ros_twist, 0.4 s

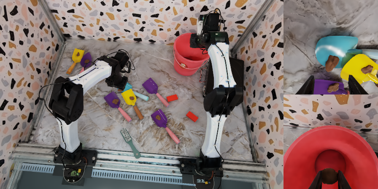R 592 -254 227, 66 5 -75, 8 -100 0, 24. L 378 139 72, 15 -4 -99, -30 -95 -1, 48. Camera -90 -10 891, 46 2 -89, 8 -100 2

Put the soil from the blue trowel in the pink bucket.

right_twist: {linear: {x: 0.002, y: 0.002, z: -0.003}, angular: {x: 0.00, y: 0.00, z: 0.00}}
right_gripper: {position: 0.021}
left_twist: {linear: {x: 0.000, y: 0.000, z: -0.001}, angular: {x: 0.01, y: 0.00, z: 0.00}}
left_gripper: {position: 0.042}
